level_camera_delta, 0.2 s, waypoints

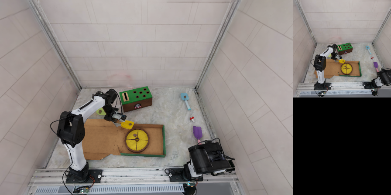R 384 880 282, 1 55 84, -100 -1 2, 25. L -217 803 453, 20 98 -8, 38 -1 92, 23. Camera 893, 1 77 64, 100 -1 0

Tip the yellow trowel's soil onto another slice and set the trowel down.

R496507497497501501475 L534489481497528498477
